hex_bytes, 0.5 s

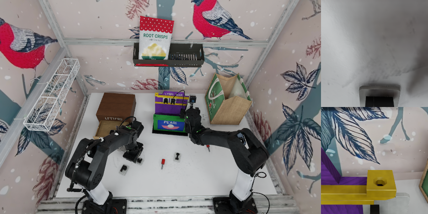R 181 724 615, 9 13 99, 100 -1 -9, 6. L -112 884 357, 11 99 -7, 41 2 91, 39. Camera 919, 2 78 63, 100 -2 0

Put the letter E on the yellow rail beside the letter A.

7FB8027FD801800800FFF80B8047F37E380D80B931
